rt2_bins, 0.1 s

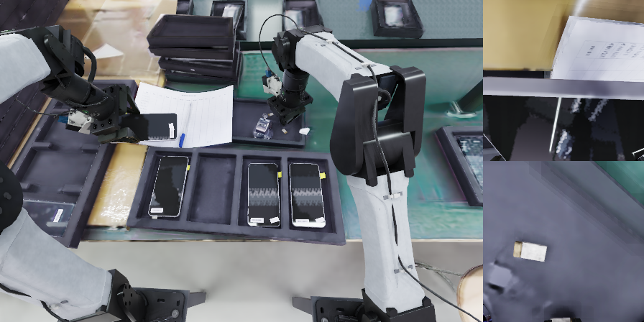R 476 -93 21, 2 0 -100, 54 -84 1, 14. L 381 287 112, 22 -26 -94, 97 17 18, 76. Camera 50 2 551, 48 4 -88, 4 -100 -3

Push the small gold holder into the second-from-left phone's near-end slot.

0 128 128 129 128 128 128 237 128 128 128 128 128 128 90
